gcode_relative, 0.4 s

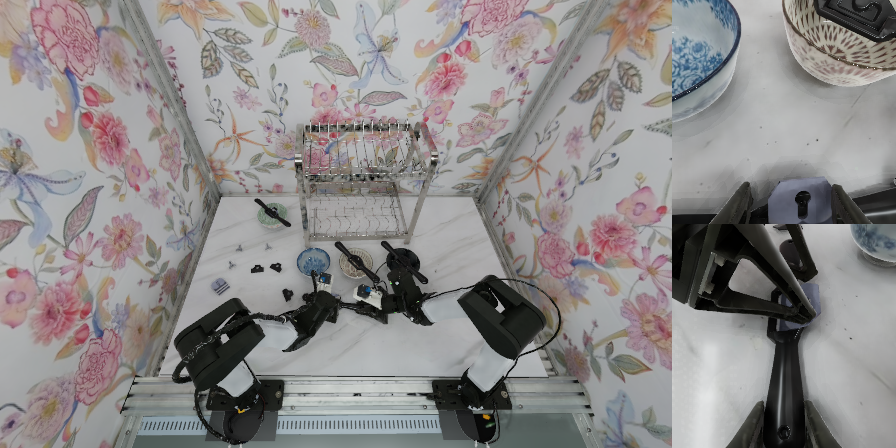R 242 -15 13, 14 80 -59, 99 -17 0, 26. L 272 78 25, 73 -34 -60, -32 -94 14, 52. Camera -113 69 887, 62 -1 -78, 0 -100 1

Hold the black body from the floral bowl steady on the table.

T1 G91 G1 X0.0 Y0.0 Z0.0 A0.0 B0.0 C0.0 S0.0
T2 G91 G1 X-6.8 Y4.7 Z21.0 A0.8 B1.3 C-1.6 S51.2
